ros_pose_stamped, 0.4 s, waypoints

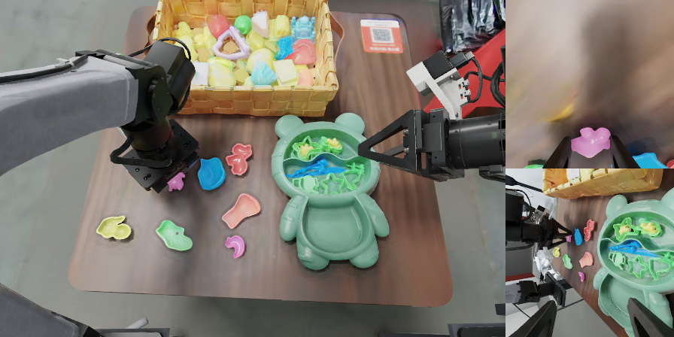R 246 -88 153, 21 76 -61, 17 -64 -75, 71. L 274 215 20, -2 0 -100, 70 -71 -1, 38. Camera 39 81 573, 41 0 -91, -1 -100 0
right_pose: {position: {x: 0.2464, y: -0.0878, z: 0.1528}, orientation: {x: -0.897, y: -0.033, z: -0.131, w: 0.421}}
right_gripper: {position: 0.0712}
left_pose: {position: {x: 0.2740, y: 0.2151, z: 0.0196}, orientation: {x: -0.925, y: -0.381, z: 0.009, w: 0.003}}
left_gripper: {position: 0.0379}

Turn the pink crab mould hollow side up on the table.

right_pose: {position: {x: 0.2653, y: -0.0543, z: 0.1580}, orientation: {x: -0.843, y: -0.022, z: -0.134, w: 0.521}}
right_gripper: {position: 0.0706}
left_pose: {position: {x: 0.2774, y: 0.2078, z: 0.0756}, orientation: {x: -0.941, y: -0.332, z: -0.010, w: -0.071}}
left_gripper: {position: 0.0344}
